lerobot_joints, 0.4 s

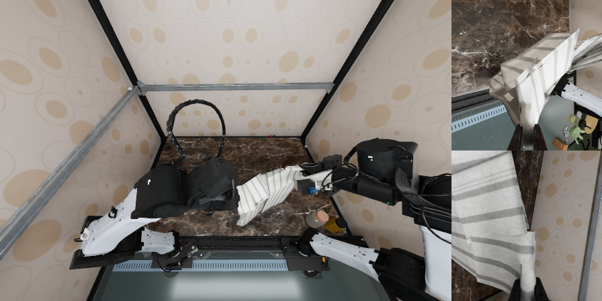R joints 37 62 110 -86 5 -77, 175 -191 427, 67 41 -62, 61 18 78, 12. L joints -72 79 114 -86 -4 -70, 99 33 377, 25 -57 -79, -9 -82 56, 9. Camera -57 63 797, 64 0 -77, -1 -100 0
{"right_j1.pos": 37.3, "right_j2.pos": 62.4, "right_j3.pos": 110.1, "right_j4.pos": -86.0, "right_j5.pos": 4.7, "right_j6.pos": -77.2, "right_grip.pos": 12, "left_j1.pos": -71.8, "left_j2.pos": 79.4, "left_j3.pos": 113.6, "left_j4.pos": -86.2, "left_j5.pos": -3.7, "left_j6.pos": -70.5, "left_grip.pos": 10}

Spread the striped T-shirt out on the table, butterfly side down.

{"right_j1.pos": 37.3, "right_j2.pos": 62.4, "right_j3.pos": 110.1, "right_j4.pos": -86.0, "right_j5.pos": 4.7, "right_j6.pos": -77.2, "right_grip.pos": 0, "left_j1.pos": -71.8, "left_j2.pos": 79.4, "left_j3.pos": 113.6, "left_j4.pos": -86.2, "left_j5.pos": -3.7, "left_j6.pos": -70.5, "left_grip.pos": 0}
